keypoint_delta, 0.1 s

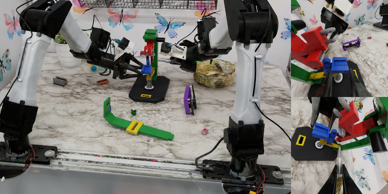R 99 481 1149, -59 48 65, 14 -73 67, 12. L -17 510 1134, 96 22 -15, -22 30 -93, 35. Camera 617, 0 48 88, 100 0 0

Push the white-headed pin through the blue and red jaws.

R500500500501491507498508492 L505510498502503515494517497
